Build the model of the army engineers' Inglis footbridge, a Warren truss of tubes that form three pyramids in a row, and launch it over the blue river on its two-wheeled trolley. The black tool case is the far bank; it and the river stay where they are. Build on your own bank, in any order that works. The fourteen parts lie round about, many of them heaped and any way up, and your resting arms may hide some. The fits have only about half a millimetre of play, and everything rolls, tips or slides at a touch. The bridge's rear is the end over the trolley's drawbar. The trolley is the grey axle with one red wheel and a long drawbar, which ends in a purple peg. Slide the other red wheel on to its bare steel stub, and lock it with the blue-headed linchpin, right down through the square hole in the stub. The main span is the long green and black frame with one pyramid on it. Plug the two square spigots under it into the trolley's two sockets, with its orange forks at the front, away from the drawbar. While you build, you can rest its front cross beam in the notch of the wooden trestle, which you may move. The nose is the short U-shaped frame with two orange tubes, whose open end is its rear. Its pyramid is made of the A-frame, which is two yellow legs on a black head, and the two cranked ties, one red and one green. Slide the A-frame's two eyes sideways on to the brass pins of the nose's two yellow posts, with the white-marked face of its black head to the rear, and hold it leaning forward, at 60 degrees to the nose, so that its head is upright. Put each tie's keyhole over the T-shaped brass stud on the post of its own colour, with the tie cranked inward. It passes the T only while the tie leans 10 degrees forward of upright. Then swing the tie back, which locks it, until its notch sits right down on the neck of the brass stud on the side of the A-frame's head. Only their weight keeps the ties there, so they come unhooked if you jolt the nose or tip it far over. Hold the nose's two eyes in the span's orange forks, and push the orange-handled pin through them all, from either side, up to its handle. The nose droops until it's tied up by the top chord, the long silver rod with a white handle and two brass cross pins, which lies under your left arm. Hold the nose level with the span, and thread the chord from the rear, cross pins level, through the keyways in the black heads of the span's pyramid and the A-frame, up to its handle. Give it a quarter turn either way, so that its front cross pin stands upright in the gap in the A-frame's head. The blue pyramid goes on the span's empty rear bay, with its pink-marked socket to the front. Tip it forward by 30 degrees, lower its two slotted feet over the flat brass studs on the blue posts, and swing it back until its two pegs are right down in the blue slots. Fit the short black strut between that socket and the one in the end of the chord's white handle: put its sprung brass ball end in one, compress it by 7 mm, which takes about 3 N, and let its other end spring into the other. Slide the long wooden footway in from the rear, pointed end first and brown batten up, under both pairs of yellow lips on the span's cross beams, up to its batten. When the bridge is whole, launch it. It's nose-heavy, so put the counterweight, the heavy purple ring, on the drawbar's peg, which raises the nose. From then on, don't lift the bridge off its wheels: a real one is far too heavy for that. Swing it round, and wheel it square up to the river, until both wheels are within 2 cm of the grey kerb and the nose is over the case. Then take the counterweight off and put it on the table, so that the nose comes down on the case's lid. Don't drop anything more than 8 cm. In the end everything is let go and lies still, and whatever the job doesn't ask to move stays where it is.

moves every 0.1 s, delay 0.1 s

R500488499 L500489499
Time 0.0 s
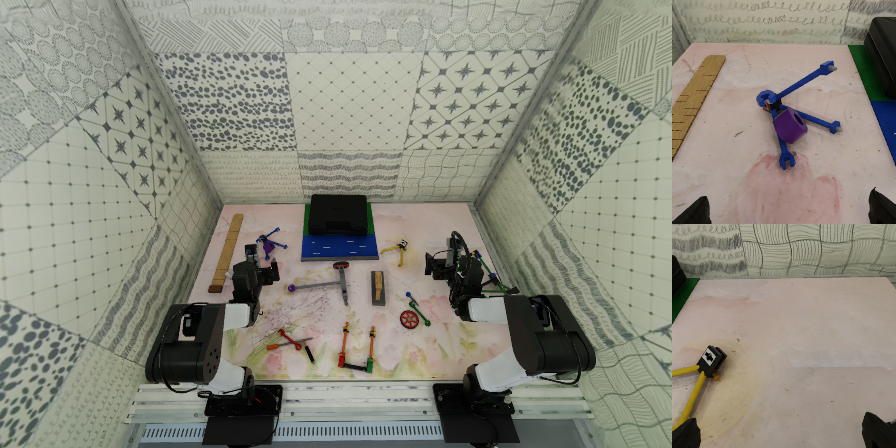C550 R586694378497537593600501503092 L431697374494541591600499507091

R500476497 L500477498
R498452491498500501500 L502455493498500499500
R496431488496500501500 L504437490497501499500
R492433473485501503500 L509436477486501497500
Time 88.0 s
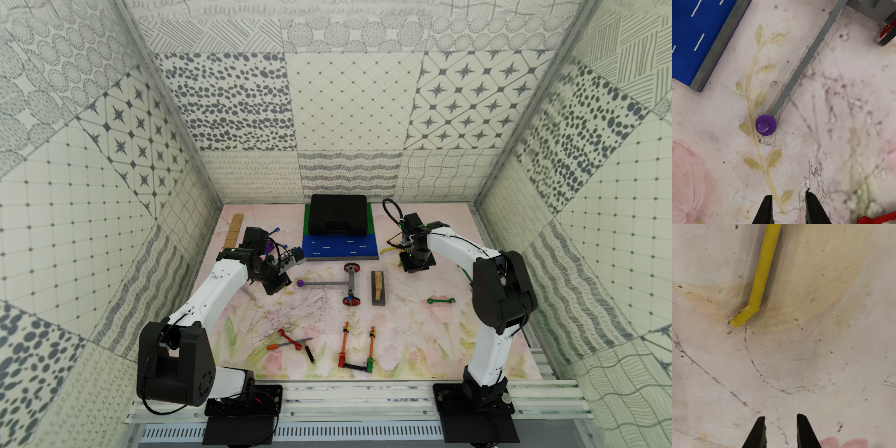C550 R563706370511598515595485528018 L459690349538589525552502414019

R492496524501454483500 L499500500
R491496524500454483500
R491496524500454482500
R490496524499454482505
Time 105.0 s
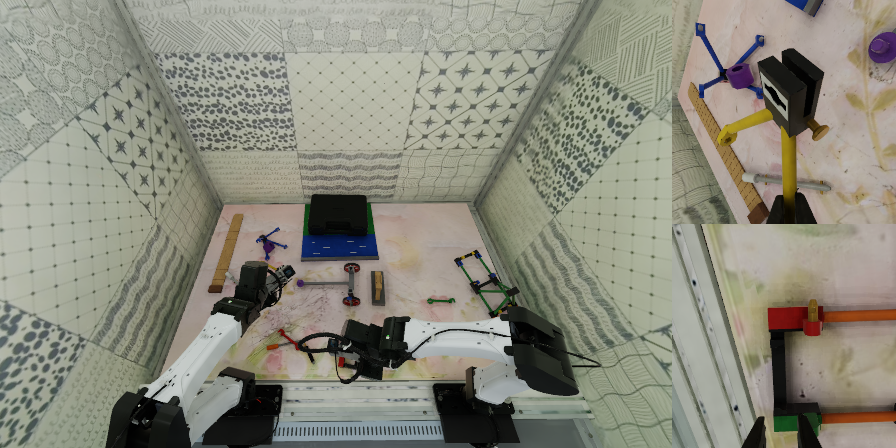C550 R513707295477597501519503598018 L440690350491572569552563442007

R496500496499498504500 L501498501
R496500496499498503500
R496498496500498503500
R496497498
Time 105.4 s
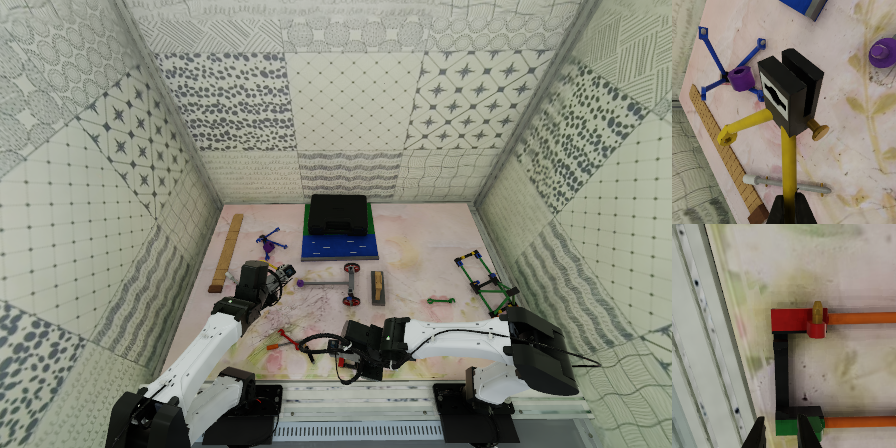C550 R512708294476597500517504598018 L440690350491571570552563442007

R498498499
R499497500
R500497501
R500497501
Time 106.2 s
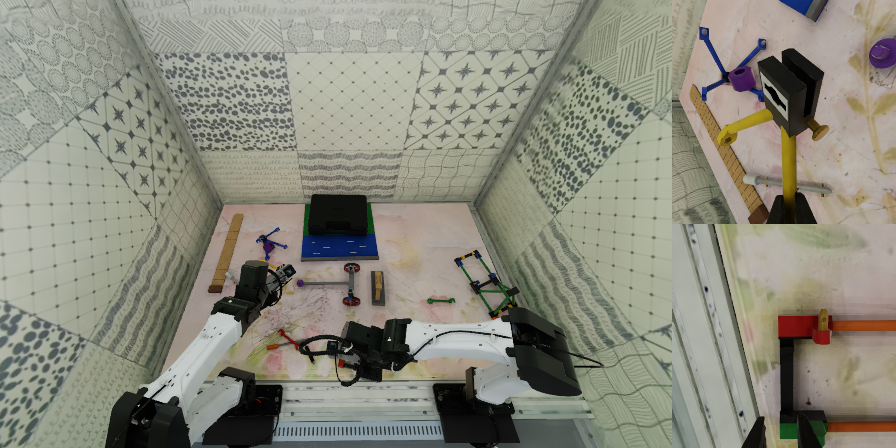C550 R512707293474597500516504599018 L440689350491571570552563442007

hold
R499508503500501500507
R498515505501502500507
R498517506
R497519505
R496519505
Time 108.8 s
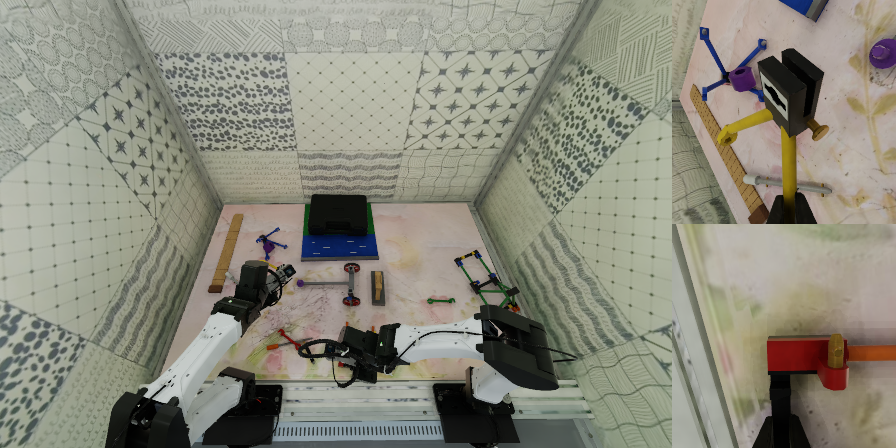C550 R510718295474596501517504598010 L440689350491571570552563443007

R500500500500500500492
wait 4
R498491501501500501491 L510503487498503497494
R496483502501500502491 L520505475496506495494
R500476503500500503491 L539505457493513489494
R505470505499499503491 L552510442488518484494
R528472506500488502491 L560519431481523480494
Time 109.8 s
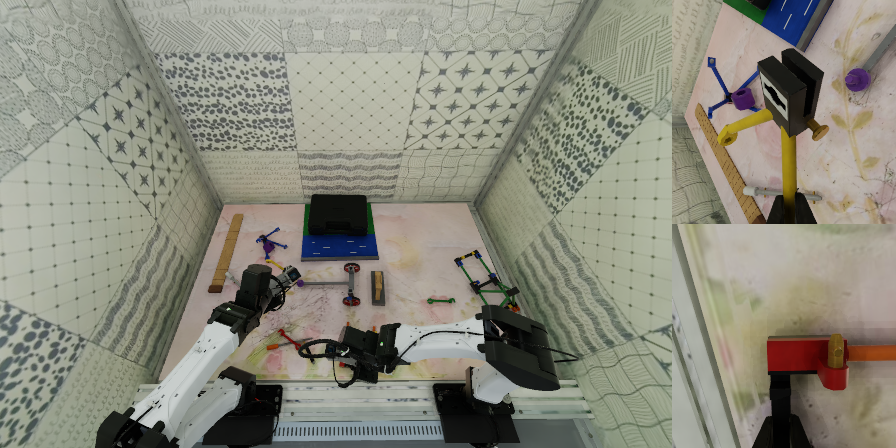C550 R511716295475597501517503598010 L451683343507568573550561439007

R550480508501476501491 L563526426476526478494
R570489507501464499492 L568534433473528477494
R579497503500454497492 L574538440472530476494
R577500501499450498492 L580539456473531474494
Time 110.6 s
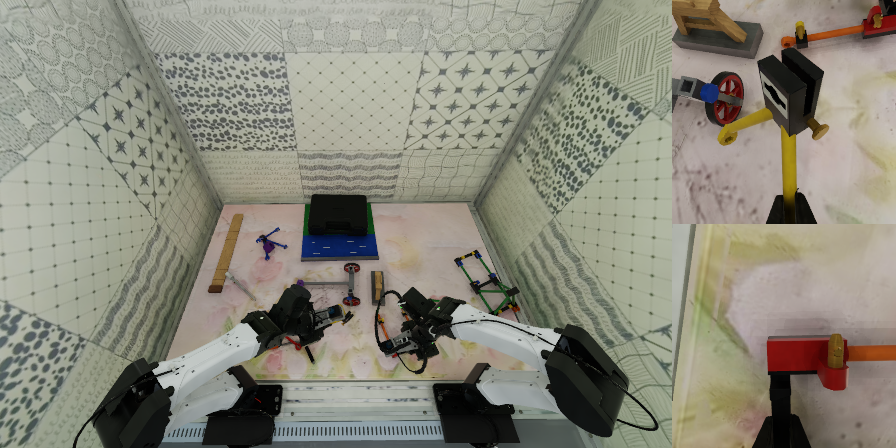C550 R551715304481598490464502593010 L499703318569571516517506402007

R504508489497484504491 L594504487491526466494
R498506492498490504491 L577492491496519471494
R496505495498494504491 L558486493499513477494
R498504494497496503492 L535485492500508484494
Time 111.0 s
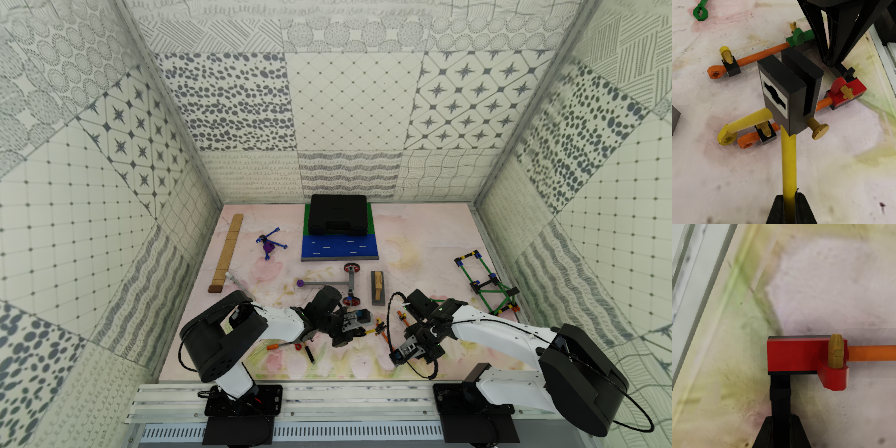C550 R552717303481597488452502588010 L522709316584554496497496400007

R500504493496497502492 L522492490499505490494
R501504493497498501491 L510500490497503495494
R502503493497499500491 L504504492497503498494
R502503493497499499491 L501505493497502500494
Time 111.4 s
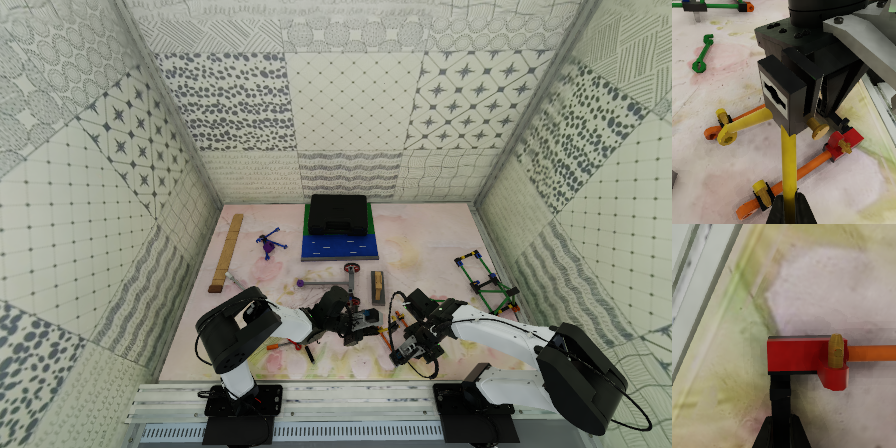C550 R552717303479597487451501587010 L528705315589546495495499400007

R503503493497499499491 L499506493497502501494
R503503493 L499507493496502501494
R503503494 L499507493496502501494
R503503493 L499507493497502501494
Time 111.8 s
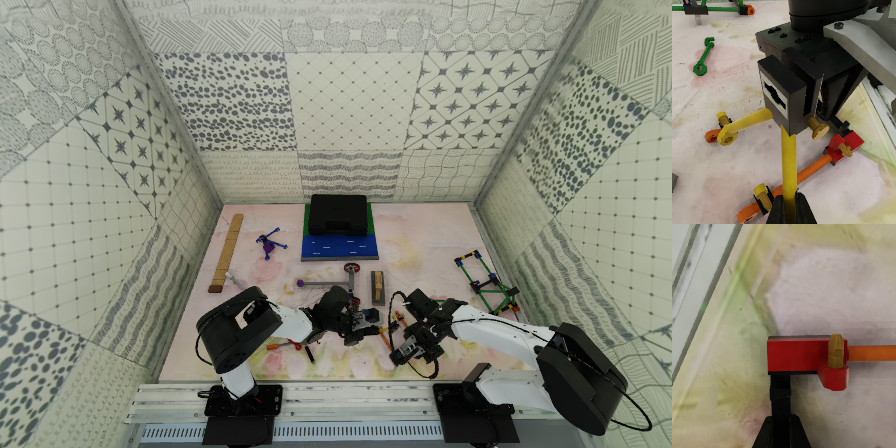C550 R552718303479597487451501587010 L528706315589546494494498400007

R503503493497499499491 L499505494498502501494
R503503493497499499491 L499502496
R503503493497499499491 L499502498
R503503493 L499502499
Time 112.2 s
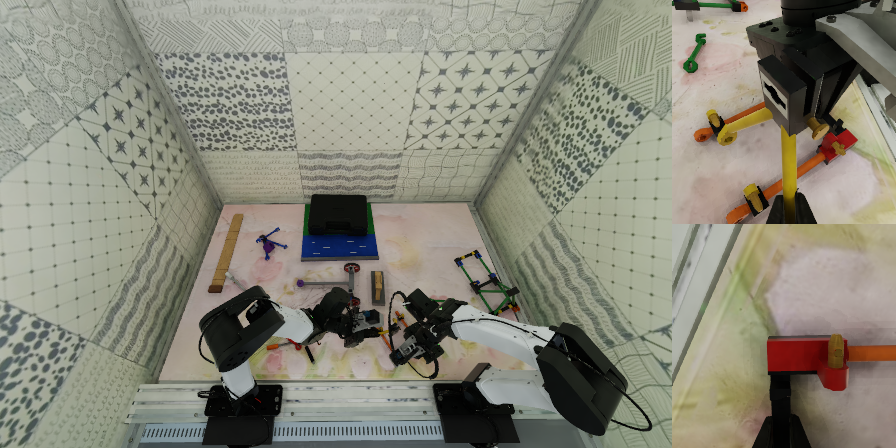C550 R552718303479597487451501587010 L528706314588546492493496400007

R503503493 L498502499
R503503493 L499502499
R503503493 L499502500
R503503494 L499502499
R503503493 L498502499
R503503493 L499502499
R503503493497499499492 L499502499
R503503493 L499502500
R503503493 L499502500
R503503493497499499491 L499502500
R503503494 L499501499
R503503493497499499491 L499501500
R503503493
R503503493497499499491
R503503493497499499491
R503503493 L499502503501500501494
R503503493 L498504505502501501494
R503503494 L498504507503501501494
R503503493 L502503508503501501494
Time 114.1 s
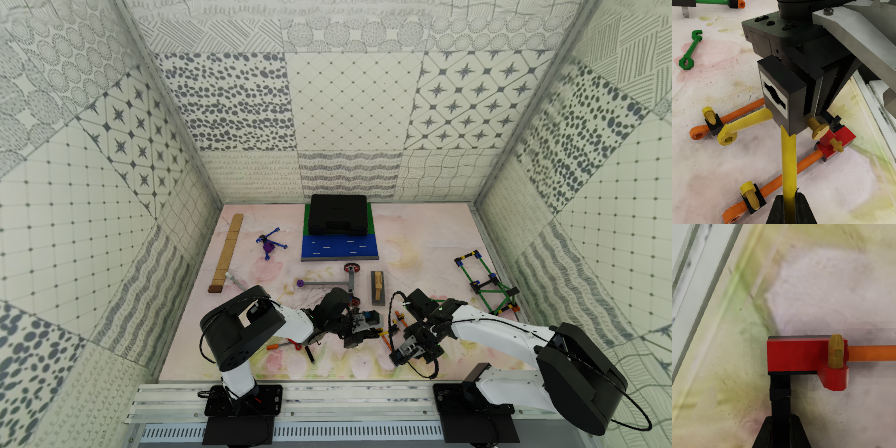C550 R552718303479597487451501587010 L528708313587548491492496400007

R503503493 L505500510503501500494
R503503493 L508497511503501499494
R503503493 L508495511503500499494
R503503493497500499491 L506494510503500498494
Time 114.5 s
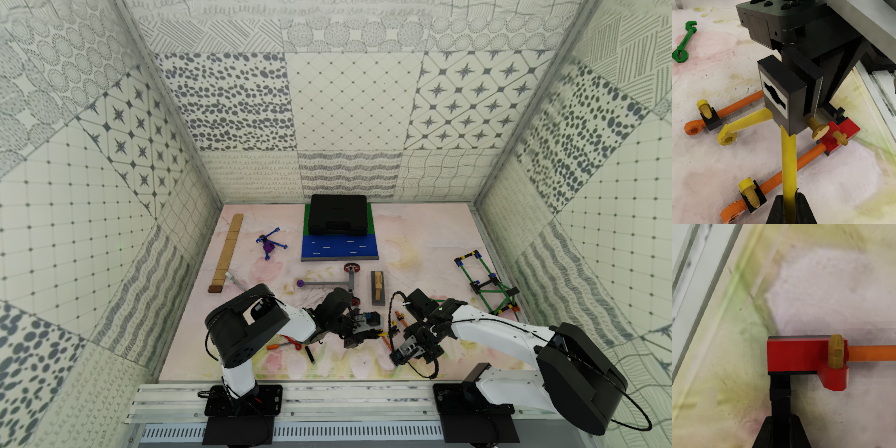C550 R552718303479597487451501587010 L529709314587549490490497401007

R503503493 L504494508
R503503494497500499491 L503495508
R503503494 L503494508
R503503493 L504494508
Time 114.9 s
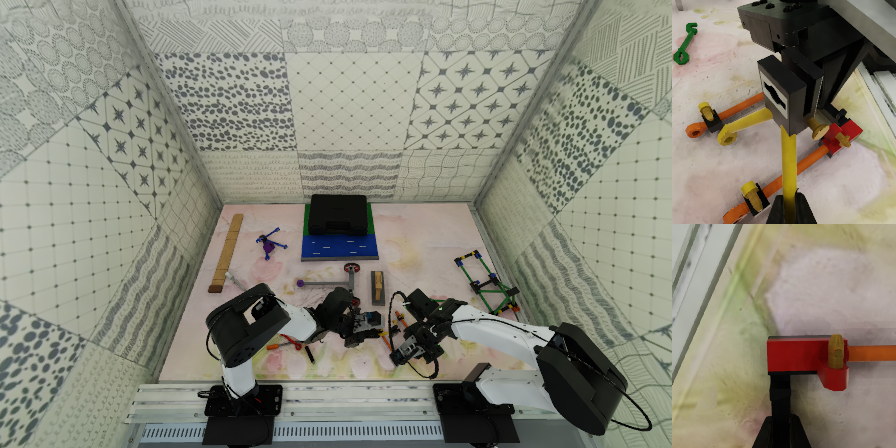C550 R552718303479597487451501587010 L529709314587549490490498401007

R503503493497499499491 L503495507
R503503493497499499491 L502496504
R503503493 L501499502
R503503493
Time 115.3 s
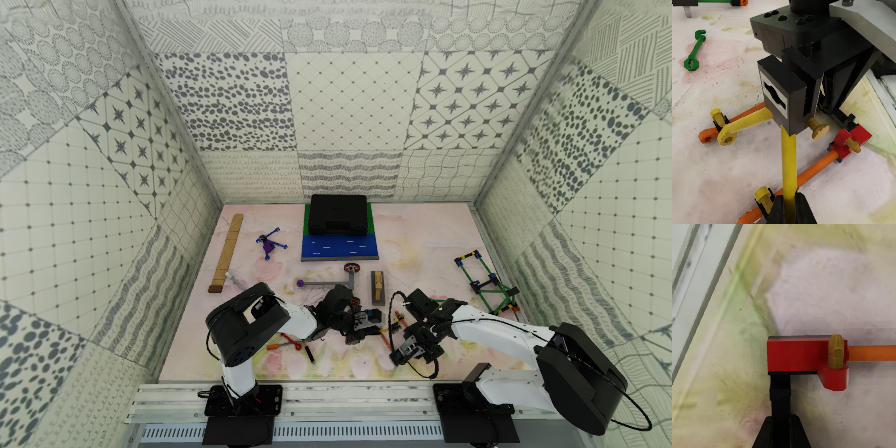C550 R552718303479597487451501587010 L529708316587548492491499400007

R503503493
R503503494
R503503493
R503503493497500499491 L503499499
R503503493497499499491 L506498498
R503503493497500499491 L506499498500501500494
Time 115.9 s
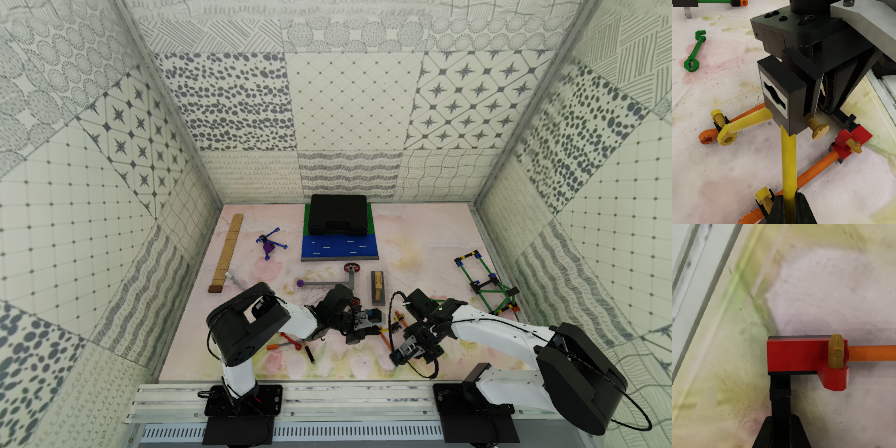C550 R552718303479597487451501587010 L530708316587548492491500400007

R503503493497500499492 L505500498
R503503493497500499491 L503501497
R503503494 L501502497
R503503494 L501502496
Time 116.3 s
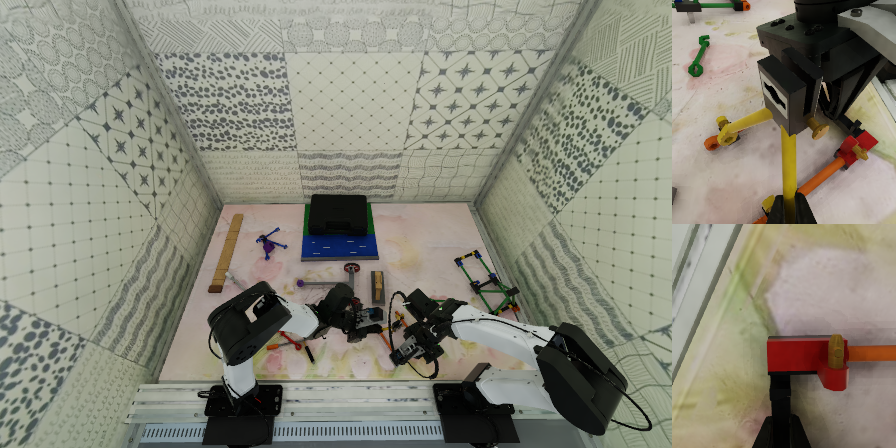C550 R552718303479597487451501587010 L531708317588547492491500400007

R503503493 L501502496
R503503493497499499491 L501501496
R503503493497499499492 L501501497
R503503493497500499491
R503503493497499499492
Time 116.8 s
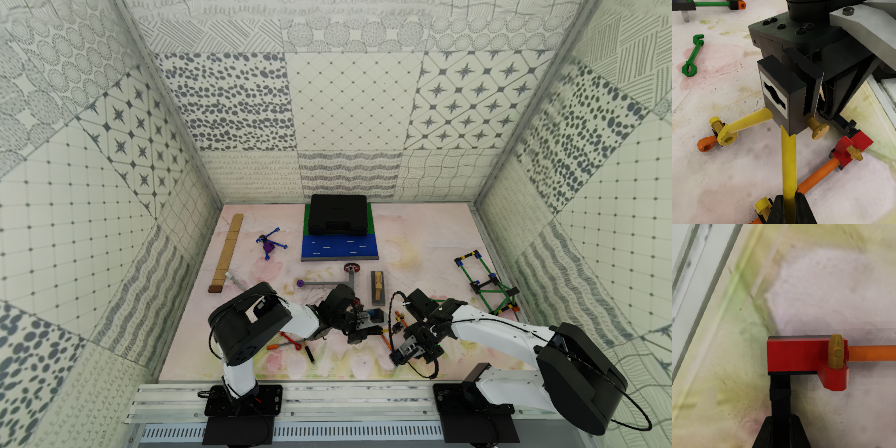C550 R552718303479597487451501587010 L531708316587548491489500401007

R503503493497499499491
R503503493
R503503493 L500500504
R503503494 L499500506500498500494
R503503494 L499500506
R503503493497500499492 L499501505
R503503493497499499491 L499501504
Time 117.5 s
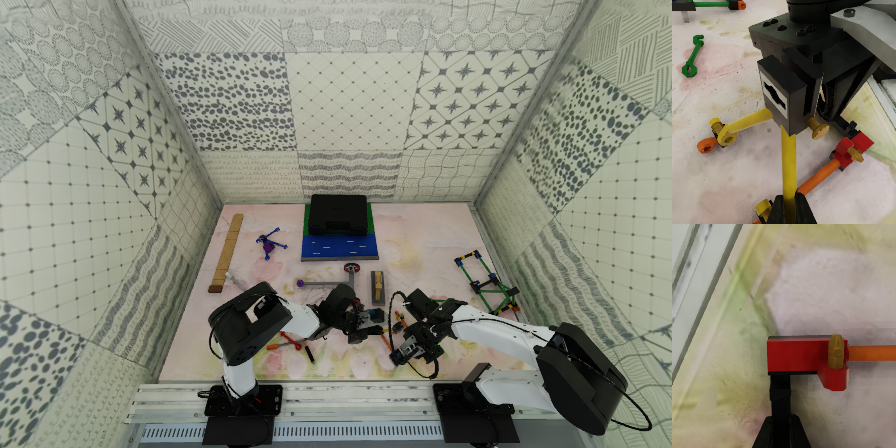C550 R552718303479597487451501587010 L531708316587548491489500401007

R503503493497499499491 L499501504
R503503493 L499500504
R503503493497500499491 L499500504
R503503493 L499499504
R503503493497500499491 L500499504
R503503493497499499491 L500499503
R503503493 L500499503
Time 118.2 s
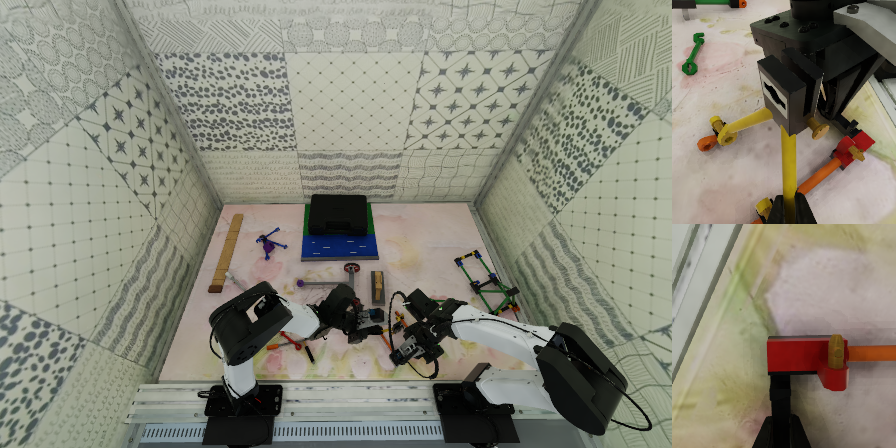C550 R552718303479597487451501587010 L531708316587548491490499400007

R503503494
R503503494497500499491
R503503494
R503503493497499499491
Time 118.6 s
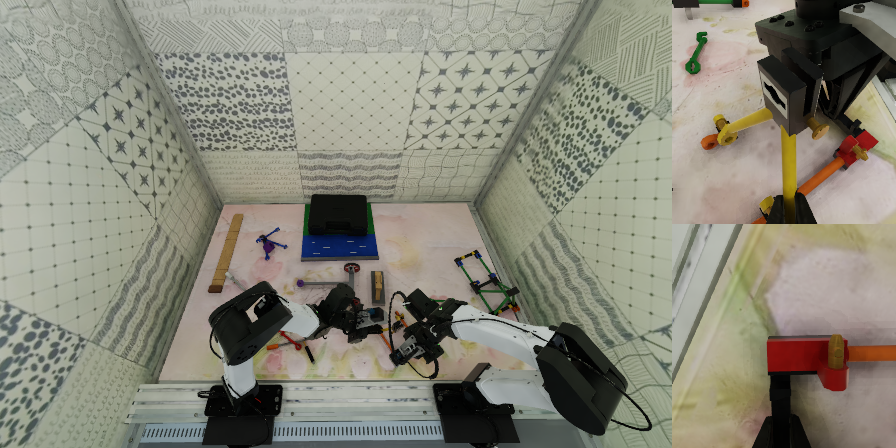C550 R552718303479597487451501587010 L531708317587548492491499400007

R503503493497499499491
R503503493497499499491 L502499499
R503503493497500499491 L504499498
R503503493497500499491 L505499499
R503503493497500499491 L506498500
R503503493 L507498502
R503503494 L510497503
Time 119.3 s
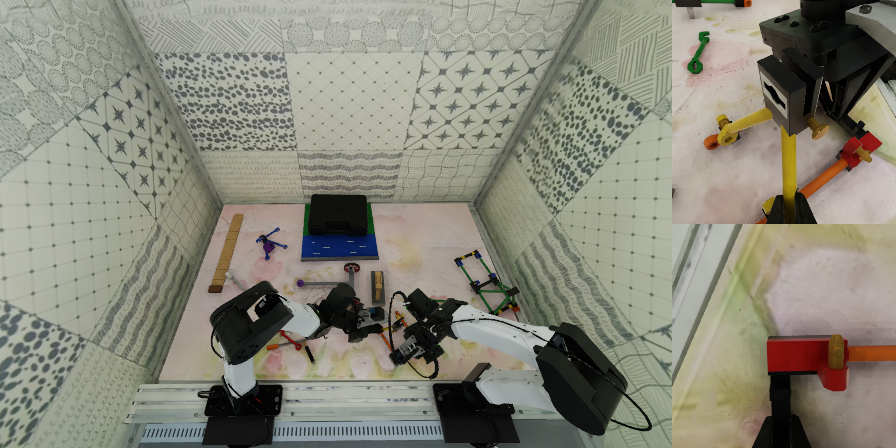C550 R552718303478597487452501588010 L532708317587548492491499400007

R503503494 L510497503
R503503494498497499491 L500500500500500500494
R503503494499496499491 L500500500
R503503494499496499491
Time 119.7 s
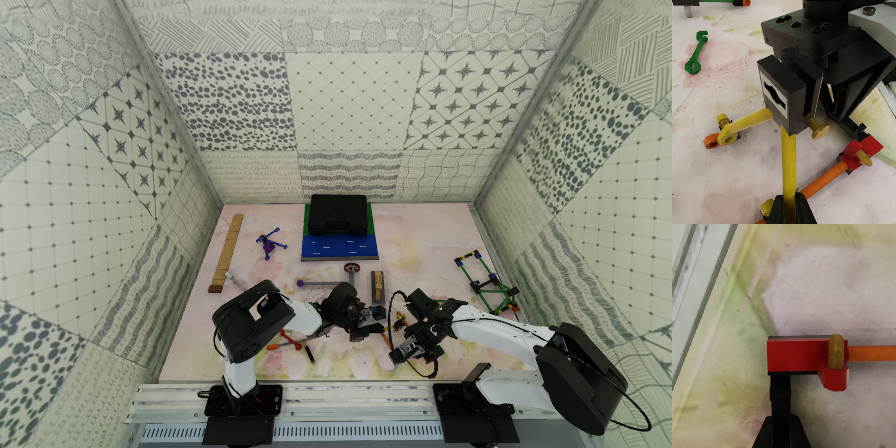C550 R552718303478597486454502589010 L532708318587548491491498400007

R503503494499496499491 L501500498
R503503494499496499491 L497499498
R503503494499496499491 L494499497
R503503494499496499492 L491499497
R503503494499496499492 L491499497
R503503494499496499491 L489499494
R503503494499496499492 L489497492
R503503494499496499491 L489496490
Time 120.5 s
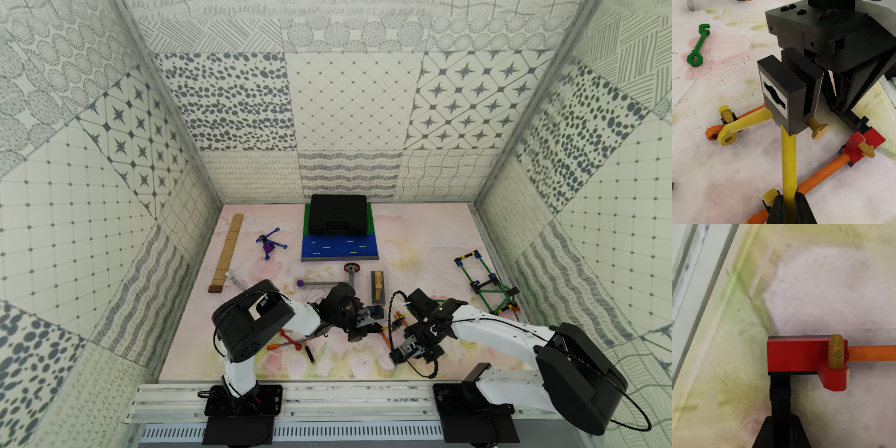C550 R552718303478597486453502588010 L530710318586549491492496400007

R503503494498497499492 L492494493
R503503494498497499491 L495494494
R503503494498497499491 L496494495
R503503494498497499491 L496495495
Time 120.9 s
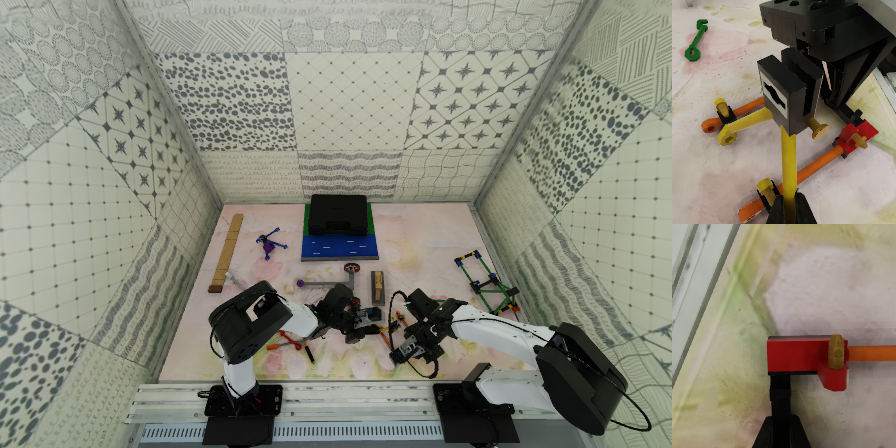C550 R552718303478597486453502588010 L529710317587549492492496400007

R503503494498497499491 L496495494
R503503494498498499491 L496495494
R503503494498498499491 L497495495
R503503494498498499491 L499496497
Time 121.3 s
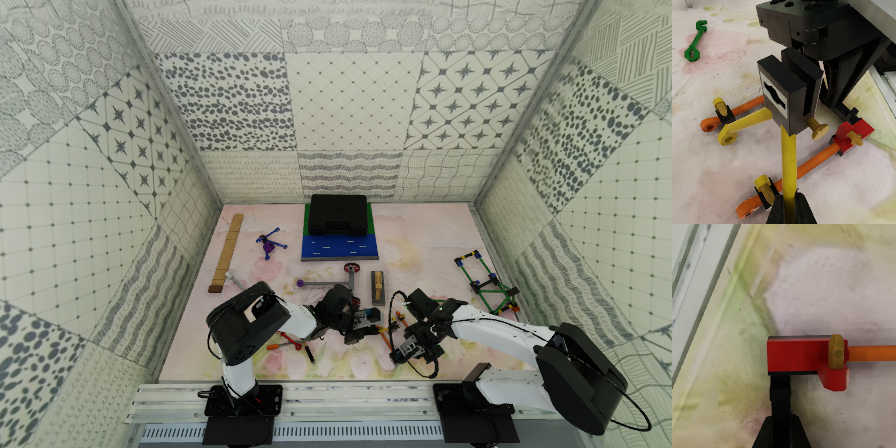C550 R552718303478597486452502588010 L528709316587549492492497400007

R503503494498498499491 L500498498
R503503494498498499491 L500500498
R503503494498498499491
R503503494498498499491
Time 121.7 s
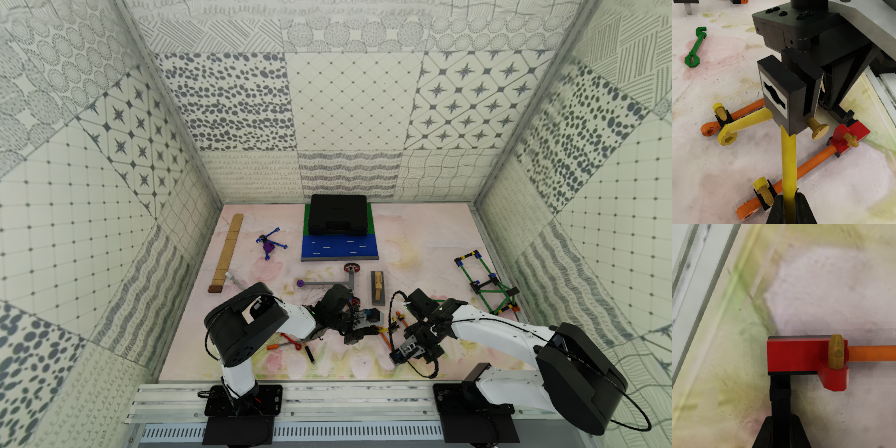C550 R552718303478597486452502588010 L528708316587548491491498400007

R503503494498498499491
R503503494498498499491
R503503494498498499491
R503503494498498499491 L502500499
R503503494498498499491 L505499498500502501494
R503503494498498499491 L508499497500503501494
R503503494498498499491 L508499498
R503503494498498499491 L508499499
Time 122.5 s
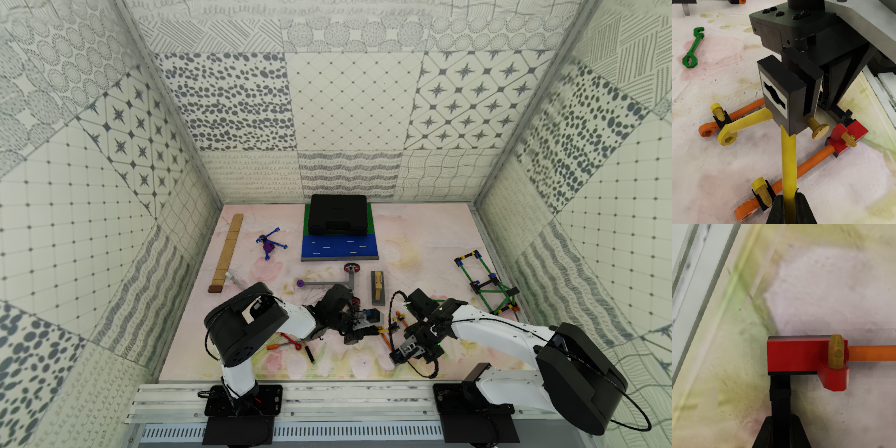C550 R552718303478597486452502588010 L529708316587548491490499401007

R503503494498498499491 L506501498
R503503494498498499491 L505502497
R503502494498498499492 L505502497
R503503494498498499491 L505502497
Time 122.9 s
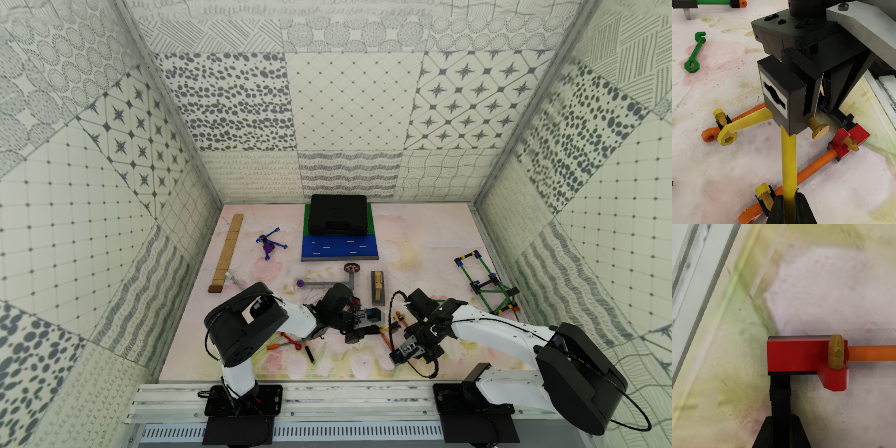C550 R552718303478597486452502588010 L529707316587548490490499401007

R503503494498498499491 L504502498
R503503494498498499491 L501504499
R503502494498498499491 L499505499
R503503494498498499491 L499504499
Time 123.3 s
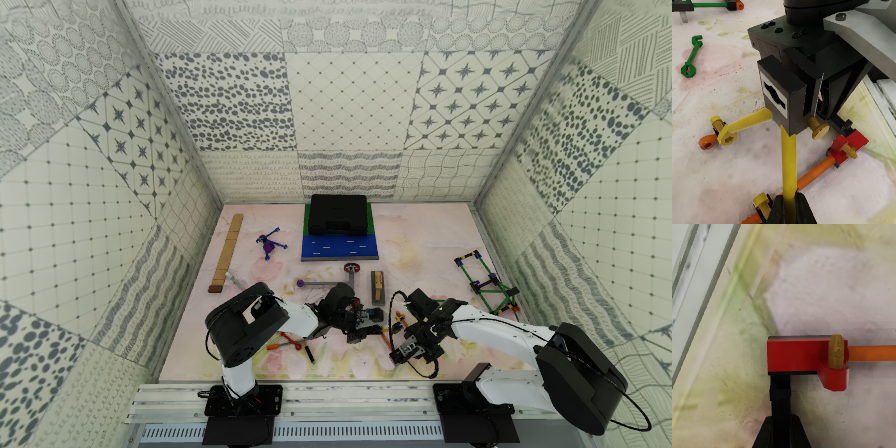C550 R552718303478597486452502588010 L530707316587548489489498401007

R503503494498498499491
R503503494498498499491
R503503494498498499491
R503503494498498499491
R503503494498498499491 L503500502
R503503494498498499491 L505500504
R503503494498498499491 L505500504
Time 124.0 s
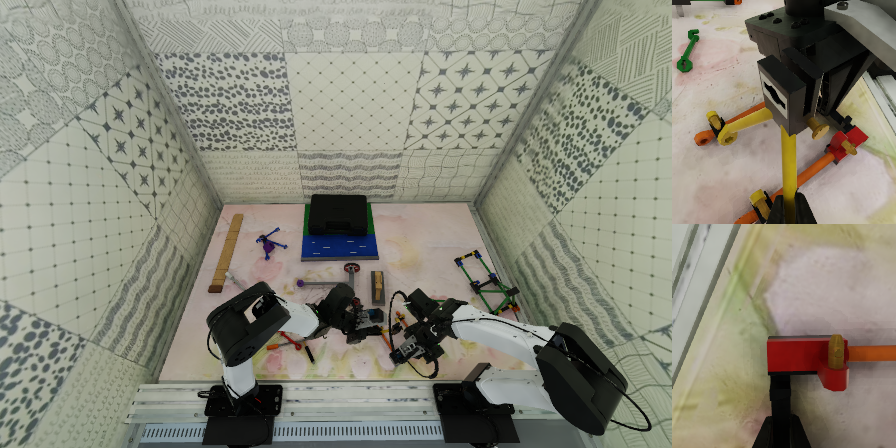C550 R552718303478597486452502588010 L531708316586549489488498401007

R503503494498498499492 L503500503
R503503494498498499491
R503503494498498499491
R503502494498498499491
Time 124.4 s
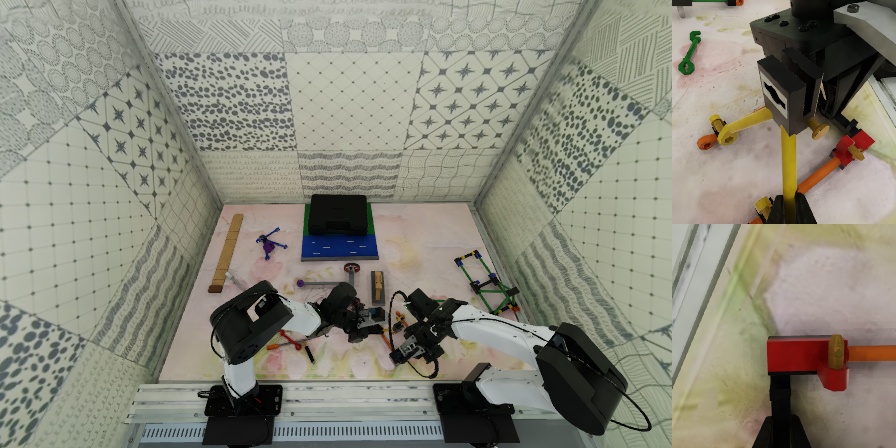C550 R552718303478597486452502588010 L532708317587549489488498401007

R503503494498498499492
R503503494498498499491
R503503494498498499491
R503503494498498499491
R503503494498498499491 L500499501
R503503494498498499491 L501499501501500499494
R503503494498498499491
R503503494498498499491
R503503494498498499491
R503503494498498499491
R503503494498498499491
R503503494498498499491
R503503494498498499491
R503503494498498499491
R503503494498498499492
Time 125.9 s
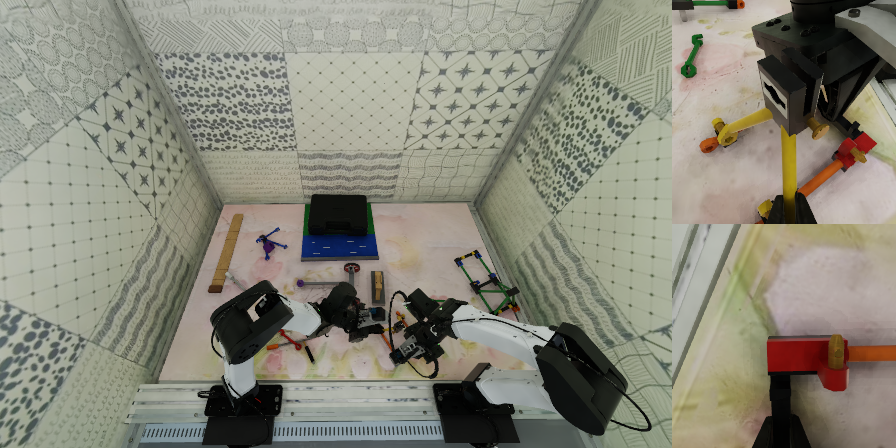C550 R552718303478597486452502588010 L532708317587548489488499401007

R503503494498498499491
R503503494498498499492
R503503494498498499491 L501501501
R503503494498498499491 L502501502499499500494
R503502494498498499491 L503500503
R503503494498498499491 L504498504500499498494
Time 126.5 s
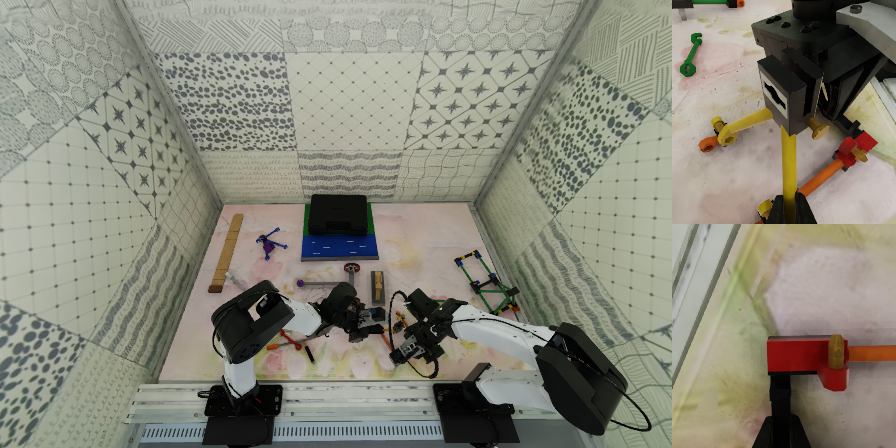C550 R552718303478597486452502588010 L532709317587548489488499401007

R503503494498498499491 L507496506
R503502494498498499492 L509495507
R503502494498498499491 L509495507
R503503494498497499491 L500500500500500500494
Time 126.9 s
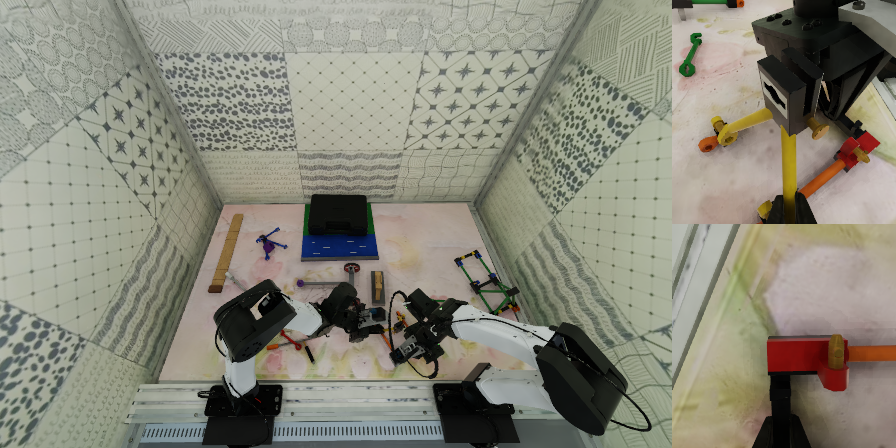C550 R552718303478597486454502589010 L533709317587548489488499401007

R502503494499496499491 L500500500
R502503495499496499491
R502503495499496499491
R502503495499496499491 L496500500
R502503495499496499491 L493500499
R502503494499496499492 L490500499
R502503495499496499491 L490500497
R502503494499496499492 L490497497
